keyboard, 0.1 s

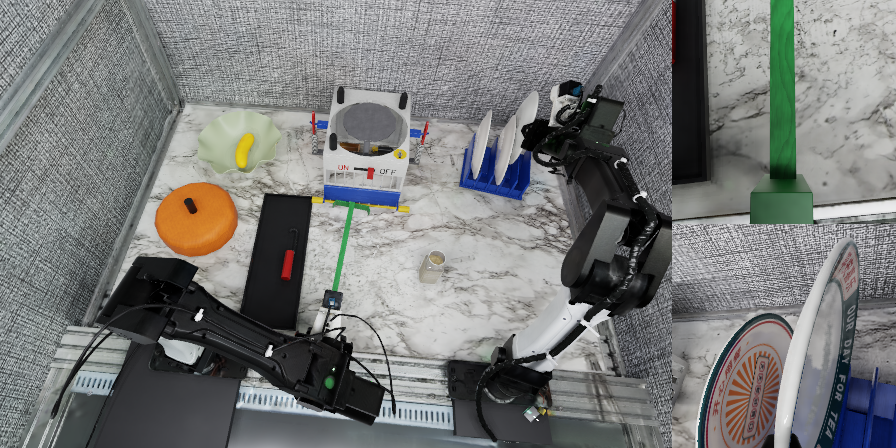R 444 654 645, -17 53 83, 96 27 2, 5. L -10 765 207, 8 78 62, 98 5 -19, 20. Camera 871, 1 86 51, 100 -1 0

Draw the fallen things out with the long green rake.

R> x5 L> d9 f6 s5 x20
